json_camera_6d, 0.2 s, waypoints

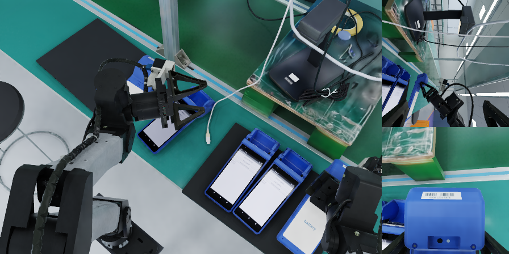R 324 138 720, 34 -19 92, 78 60 -17, 79. L 19 -60 687, 98 -15 9, 1 -49 -87, 93. Camera 811, 0 -48 -88
{"right": {"position": [0.324, 0.138, 0.720], "rotation": [0.516, -0.781, -0.352, 0.784, 0.596, -0.173], "gripper": 0.079}, "left": {"position": [0.019, -0.060, 0.687], "rotation": [-0.175, -0.859, 0.482, 0.008, -0.491, -0.871], "gripper": 0.093}}

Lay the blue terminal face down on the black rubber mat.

{"right": {"position": [0.324, 0.152, 0.728], "rotation": [0.498, -0.805, -0.323, 0.782, 0.577, -0.233], "gripper": 0.065}, "left": {"position": [0.019, -0.060, 0.687], "rotation": [-0.175, -0.859, 0.482, 0.008, -0.491, -0.871], "gripper": 0.093}}
